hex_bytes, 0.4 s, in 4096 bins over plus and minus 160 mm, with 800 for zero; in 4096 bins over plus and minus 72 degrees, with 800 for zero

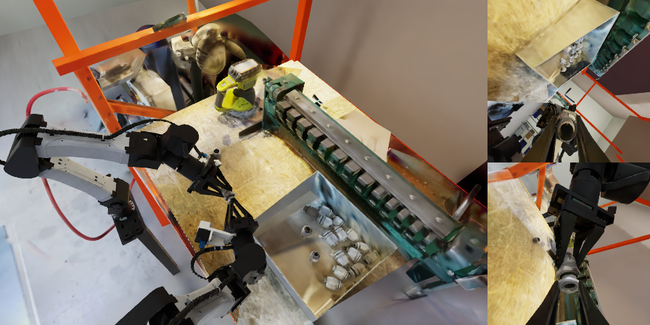R -25 671 315, -27 1 96, 29 -95 9, 25. L -44 670 356, 81 47 -36, 58 -73 35, 25. Camera 875, 1 83 56, 100 -1 0

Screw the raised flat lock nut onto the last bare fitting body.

7F28067FE7FE7FA925FFF7FE85D83A8A079A895FFF
